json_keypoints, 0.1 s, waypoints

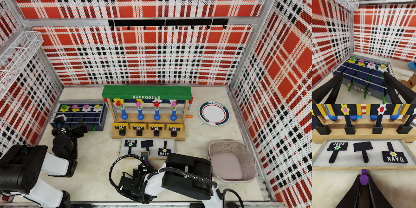R 209 -18 21, 87 -4 -50, -5 -100 0, 16. L 365 342 162, 96 28 -3, 28 -96 7, 93. Camera -130 -72 877, 64 1 -77, 0 -100 -1
{"right": {"points": [104.8, -13.2, 80.6, 209.5, -0.3, 20.6, 207.9, -36.1, 20.8]}, "left": {"points": [249.7, 308.7, 164.6, 380.7, 288.7, 165.6, 348.8, 396.3, 157.4]}}

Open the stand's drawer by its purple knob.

{"right": {"points": [99.1, -14.5, 84.5, 202.3, -8.6, 22.7, 201.5, -28.6, 22.7]}, "left": {"points": [249.7, 308.6, 164.6, 380.7, 288.6, 165.7, 348.9, 396.3, 157.5]}}
